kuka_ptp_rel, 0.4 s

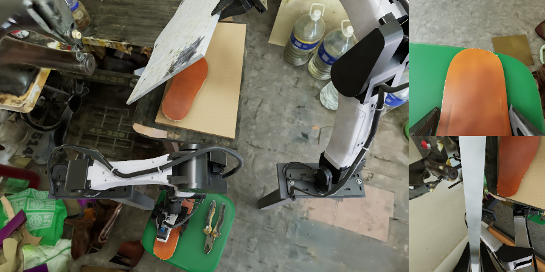R joints 26 116 126 -87 -45 47, 318 -24 280, -16 72 -68, -33 -68 -65, 9. L joints -89 168 51 11 46 111, -119 135 -251, -72 17 -67, 24 97 0, 82. Camera -117 2 716, 34 1 -94, 0 -100 -1

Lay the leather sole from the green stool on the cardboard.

R: PTP_REL {A1 0.00, A2 -0.12, A3 -0.21, A4 0.19, A5 0.00, A6 0.00}
R: GRIP(0.0)
L: PTP_REL {A1 -0.35, A2 -14.41, A3 -7.37, A4 -6.20, A5 -2.44, A6 -3.25}
L: GRIP(41.8)
